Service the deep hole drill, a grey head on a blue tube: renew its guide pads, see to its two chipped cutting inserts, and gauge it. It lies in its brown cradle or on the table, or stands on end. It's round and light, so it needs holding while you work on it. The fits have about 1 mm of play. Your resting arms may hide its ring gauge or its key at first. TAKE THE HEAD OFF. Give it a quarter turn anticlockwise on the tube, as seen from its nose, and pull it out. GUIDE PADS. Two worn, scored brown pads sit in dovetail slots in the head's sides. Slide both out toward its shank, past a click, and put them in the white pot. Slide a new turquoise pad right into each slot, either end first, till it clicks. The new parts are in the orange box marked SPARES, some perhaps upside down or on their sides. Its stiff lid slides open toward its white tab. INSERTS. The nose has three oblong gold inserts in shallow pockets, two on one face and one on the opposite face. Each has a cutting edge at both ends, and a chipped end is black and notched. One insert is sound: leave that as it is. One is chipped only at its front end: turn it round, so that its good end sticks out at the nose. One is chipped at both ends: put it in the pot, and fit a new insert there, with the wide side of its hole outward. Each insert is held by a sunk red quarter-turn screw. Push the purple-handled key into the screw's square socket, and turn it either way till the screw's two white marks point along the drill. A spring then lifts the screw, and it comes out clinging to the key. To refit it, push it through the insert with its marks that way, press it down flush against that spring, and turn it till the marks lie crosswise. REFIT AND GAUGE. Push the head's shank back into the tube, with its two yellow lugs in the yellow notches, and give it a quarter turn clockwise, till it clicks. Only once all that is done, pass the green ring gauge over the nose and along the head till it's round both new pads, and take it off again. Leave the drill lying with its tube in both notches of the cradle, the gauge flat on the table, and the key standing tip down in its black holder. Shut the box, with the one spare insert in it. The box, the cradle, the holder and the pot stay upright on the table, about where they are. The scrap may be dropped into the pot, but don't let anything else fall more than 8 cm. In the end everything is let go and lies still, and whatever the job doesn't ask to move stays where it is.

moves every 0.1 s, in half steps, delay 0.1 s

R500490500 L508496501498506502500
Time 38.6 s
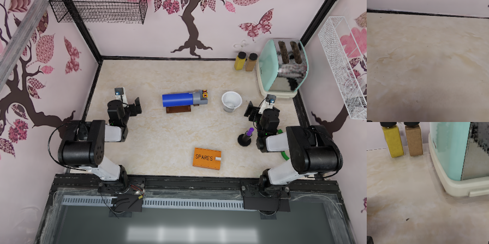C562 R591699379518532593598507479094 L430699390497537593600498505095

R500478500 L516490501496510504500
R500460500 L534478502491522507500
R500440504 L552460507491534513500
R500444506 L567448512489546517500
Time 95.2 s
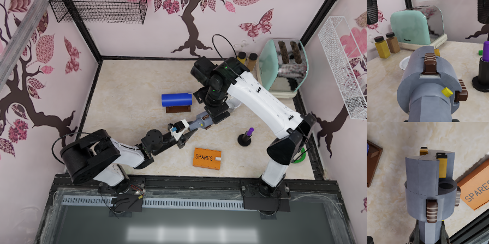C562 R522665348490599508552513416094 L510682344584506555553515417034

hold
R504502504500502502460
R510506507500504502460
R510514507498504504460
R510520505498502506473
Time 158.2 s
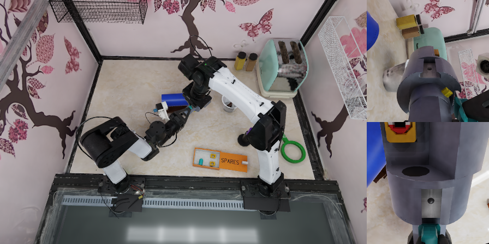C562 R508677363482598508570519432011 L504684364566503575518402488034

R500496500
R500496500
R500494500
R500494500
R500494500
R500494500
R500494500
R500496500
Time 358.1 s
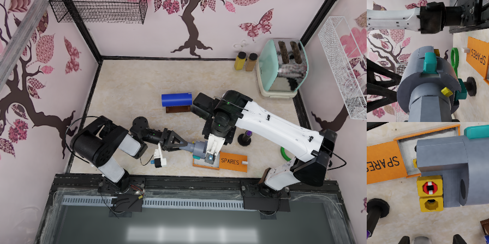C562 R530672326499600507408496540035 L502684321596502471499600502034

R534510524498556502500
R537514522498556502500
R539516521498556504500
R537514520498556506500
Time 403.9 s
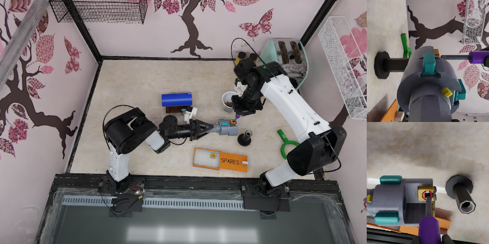C562 R556673350495600503600505508018 L530692345599507513507400497034

R498508504
R498510502
R498512502
R498510502
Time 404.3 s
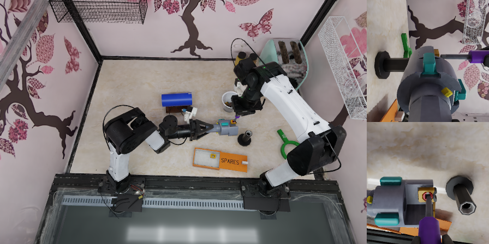C562 R556674350495600503600505508018 L530692345599507513507400497034

R498508502
R498506502
R498504502
R498502502
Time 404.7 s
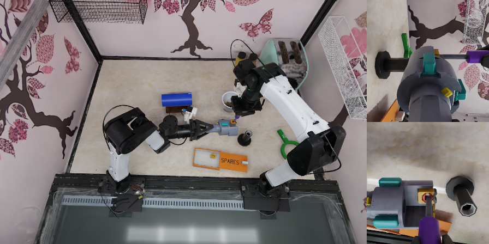C562 R556675350495600503600505508018 L530692345599507513508400497034

hold
hold
hold
hold
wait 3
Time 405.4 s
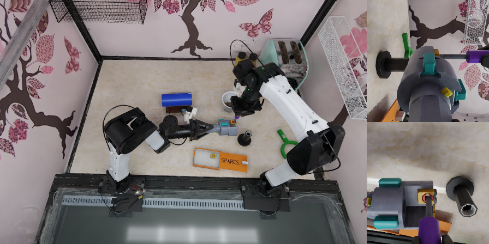C562 R556675350495600502600505508018 L530693345599507513508400498034

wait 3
R498498502
R496500500
R496500500
R496500500
R496500498
hold
hold
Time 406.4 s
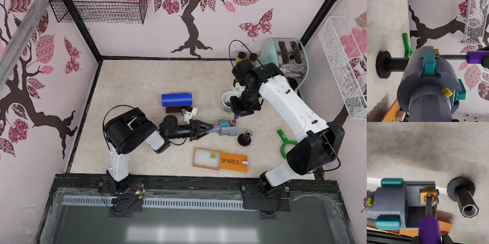C562 R555675350495600502599505509018 L530693345599507513508400498034

hold
hold
hold
hold
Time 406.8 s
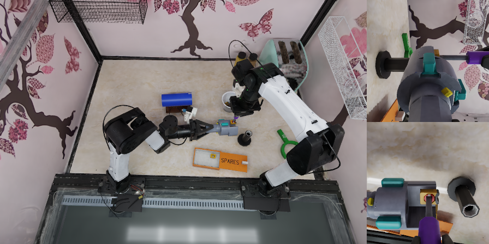C562 R555675350495600502599505509018 L530693345599507513508400497034

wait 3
R500502498
R500506498
R500510498
R500512498
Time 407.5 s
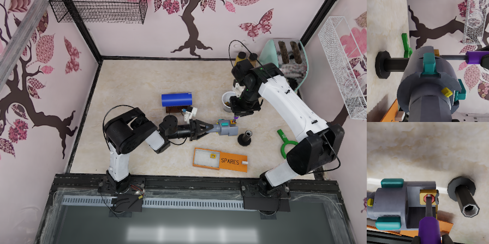C562 R555675350495600502600505509018 L530693345599507513508400497034

R500514498
R500514500
R502514500 L500496500
R502512498 L500494500
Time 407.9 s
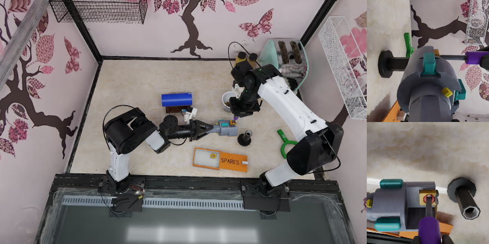C562 R555677350495600502600504509018 L530694345599509513509400499034

R502512498 L500492500
R502508498 L500492498
R502506498 L500490500
R502506498 L500490500
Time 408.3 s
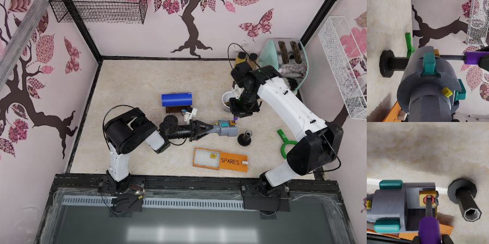C562 R555678350495600502600505509018 L530694345599509513509400499034

R502504498 L500490500
R502504498 L500490500
R502504498 L502490498
R502504498 L500490498
R502504500 L502490500
L502490500502500494490
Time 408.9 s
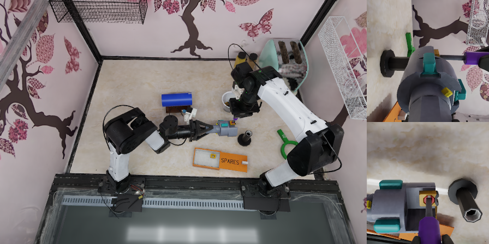C562 R555678350495600503600505509018 L529694345599509513510400499034

L502490500502500494490
L502488500504500494490
L502488500504500494490
L502488500504500496490
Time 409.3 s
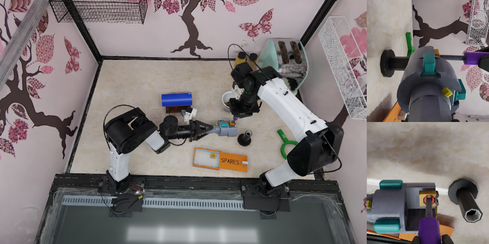C562 R555678350495600503600505509018 L529694345599509513509400500034

R500502498496526500490 L502488502504500496490
R500500498494552502490 L500488502504500496490
R500500500492590503490 L500488502504500496490
R500500502492618503490 L502488500504500496490
R498500502492638505490 L502488500504500496490
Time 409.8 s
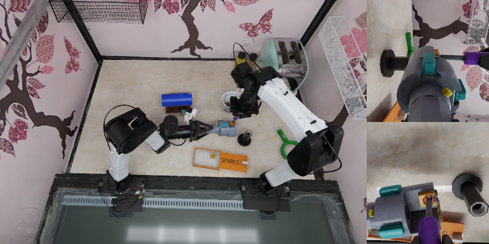C562 R555678350495600503598506484018 L529694345599509513509400500034

R498500502490648505490 L502488500504500496490
R500500502490652505490 L500488502504500496490
R500500502490654505490 L500488502504500496490
R500500502490640505490 L502488500504500496490
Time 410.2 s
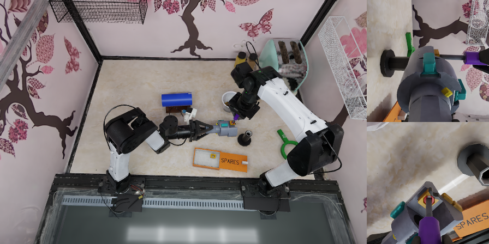C562 R554678350494600502566506425018 L529694345599509513509400500034

R500500500490624503490 L502488500504500496490
R500500500494584504490 L502488500504500496490
R500500500496552502490 L500488502504500496490
R500494502498528500490 L500488502504500496490
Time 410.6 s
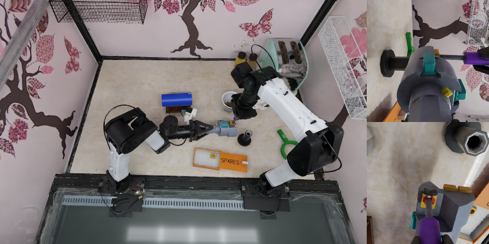C562 R553678350493600503518504402018 L529694345599509513509400500034

R500488502500516500490 L500488502504500496490
R500484502500508500490 L502488500
R502480504 L502488500
R502478502 L502490500
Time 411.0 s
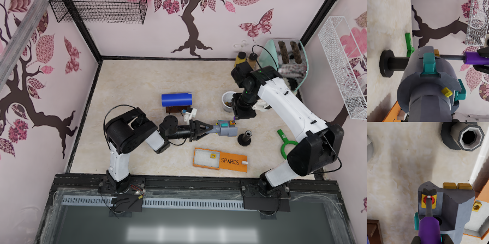C562 R553677350493600503511504401018 L529694345599508514509400499034

R502478502 L500494500
R502478502
R502478502500502500490
R502480502 L500506500
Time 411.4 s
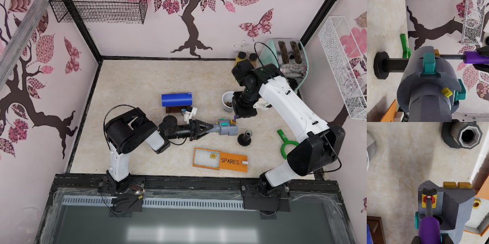C562 R553675351493600503511504401018 L530692345599506514506400497034

R502482502 L500508498
R502484500 L500510498
R500486500 L500512498496500504490
R500492500 L498514500496500506490
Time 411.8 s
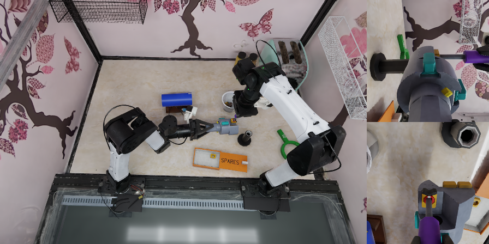C562 R553673351493600504511504401018 L530691346599505514505400496034

R502498498 L498514500496500506490
L498514500496500506490
L500514498494500504490
L500514498494500504490
L500512498
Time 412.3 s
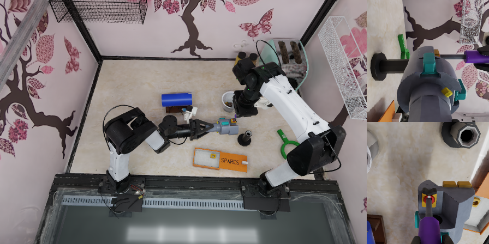C562 R553673351493600504511504401018 L530691346599505514506400496034

L498512500
L498512500
L498510500
L498508500
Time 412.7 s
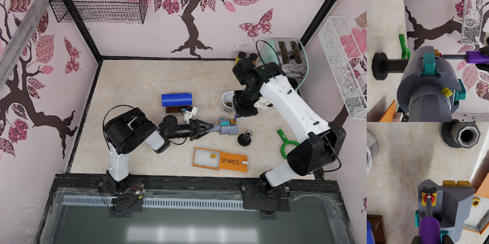C562 R553673351493600504511504401018 L530691346599506514506400496034

L500508500
L500508498
L500508498
L498508500
L498508502
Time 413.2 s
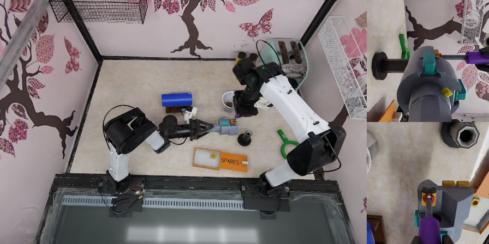C562 R554673350493600503510504401018 L530691346599506514506400497034

L498508500
L500508500
L500508500
L498508500
L498508500
L498508500
L500506500
L500506500
L498506500
L498506500
L498504500
hold
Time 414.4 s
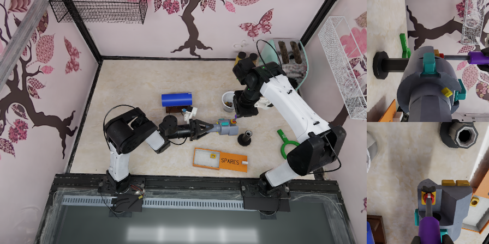C562 R554673350493600503510504401018 L530692345599506514506400498034

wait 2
R498494504
R498490504
R498488504
R500494500
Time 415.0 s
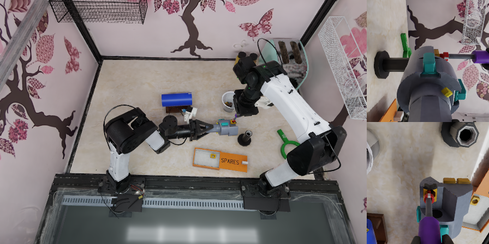C562 R553672351493600504510505401018 L530692345599506514507400498034

R500496498
R500496498
R500494500
R500496500
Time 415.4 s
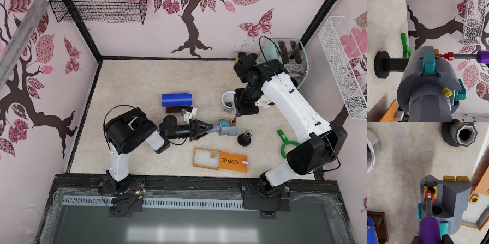C562 R553670351493600504510505401018 L530692345599506514507400498034

R500498500
hold
R500506500
R500512498
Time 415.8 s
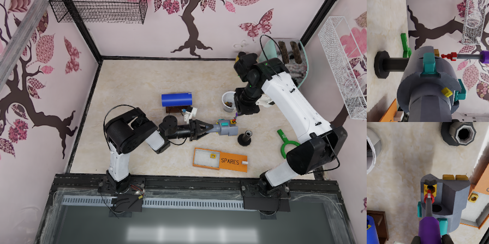C562 R554669350493600504510505401018 L530692345599506514507400498034

R500512500
R500512500
R500510500
R500510500
R500510500
R500510500
R500506500
hold
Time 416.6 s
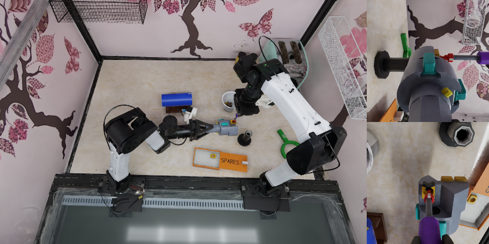C562 R554670350493600503510504401018 L530692345599506514507400498034

hold
hold
hold
hold
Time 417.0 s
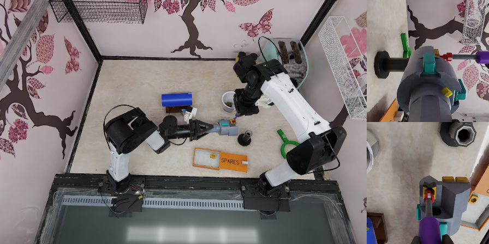C562 R554671350493600503510504401018 L530692345599506514507400498034

hold
R500496500
R500492500
R502482498
R502472496
R504456494508500503490
R507444490512500505490
R509440485516500505490
R511432483520500507490
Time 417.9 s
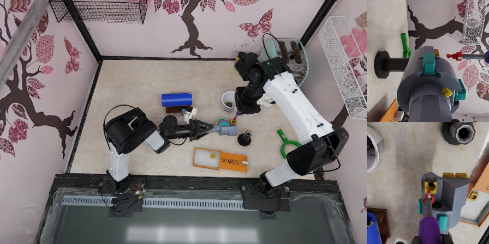C562 R554666350492599506510507401018 L530692345599506514507400498034

R512446499516502505490
R511464519510502503490
R522494537500508496490
R531518546493510491490
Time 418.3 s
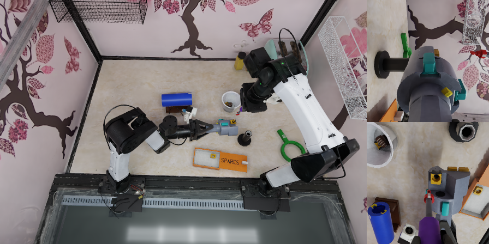C562 R556659350489598514507515401018 L530692345599506514507400498034

R545530517489510489490
R557530482491508489490
R548518467495504492490
R545512451497502492490
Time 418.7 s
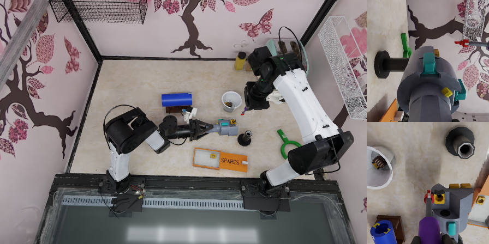C562 R562664352494599508499508400018 L530692345599506514507400498034

R540506446500500494490
R536510444498500494490
R529520458496498494490
R520528473494498496490
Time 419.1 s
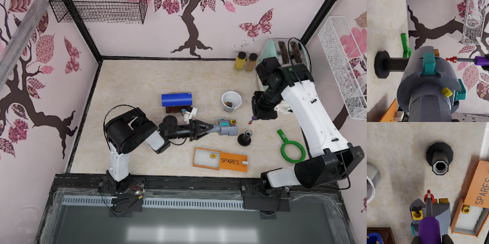C562 R568666343496600506497506400018 L530692345599506514507400498034

R515530485494496496490
R510528497496496496490
R504522504
R504520506500496498490
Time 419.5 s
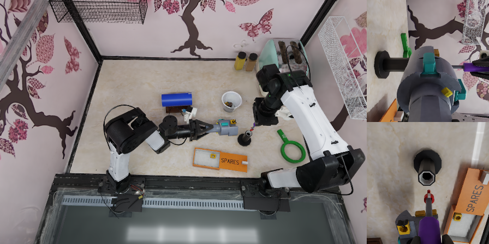C562 R570672340497600501496501400018 L530692345599506514507400498034

R503516508
R503514508500496498490
R502510506
R502514506496496496490
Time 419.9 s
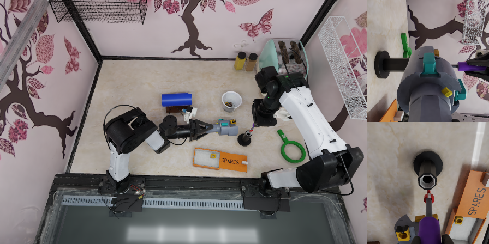C562 R570674341497600501496501400018 L530692345599506514507400498034

R502516506496496496490
R502518504496496496490
R504514502
R504508502
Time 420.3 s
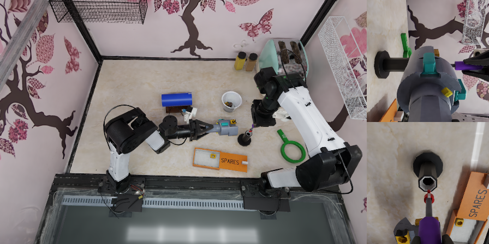C562 R570676341498600500496500400018 L530692345599506514507400498034

R504504504
R502504502
R502504502
R502504502
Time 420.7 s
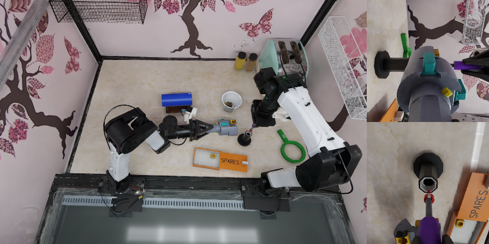C562 R570676341498600500497500400018 L530692345599506514507400498034

R502504502
hold
hold
hold
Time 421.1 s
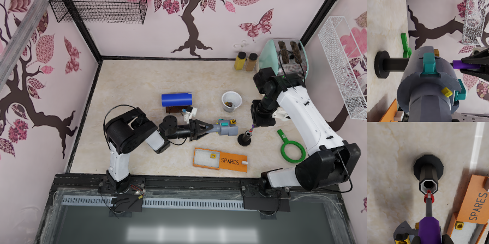C562 R571677341499600499498499400018 L530692345599506514507400498034

hold
R500502500
R500504500
R498510500
R498516498
R498518500500498500490
R498518500
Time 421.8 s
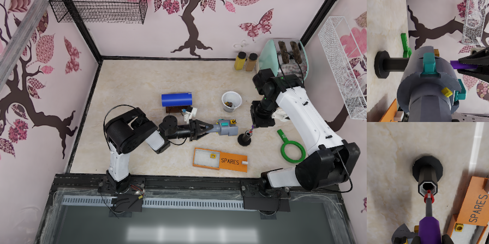C562 R571679341500600498498498400018 L530692345599506514507400498034

R498512502
R498510502
R498508504
R498506502
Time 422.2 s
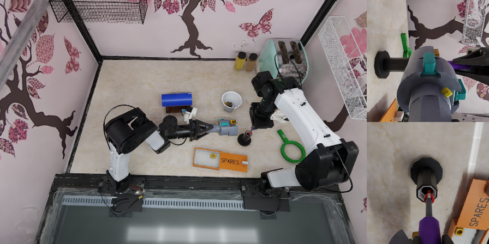C562 R571681341500600498498498400018 L530692345599506514507400498034

R498506502
R498502500
hold
hold
